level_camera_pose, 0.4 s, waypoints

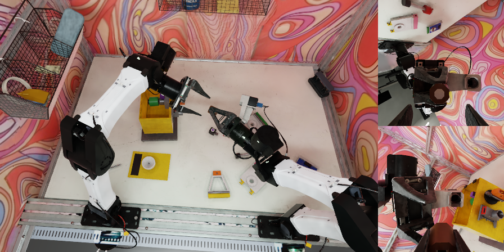R 74 602 381, -72 -9 69, 24 90 37, 23. L 39 586 394, 86 43 -25, 45 -44 78, 58. Camera 853, 0 88 48, 100 0 0
R519650345428491569524590537023 L510646349586543475545456578058

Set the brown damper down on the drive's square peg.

R519651345428491569524590537000 L516650347586544475545457578058
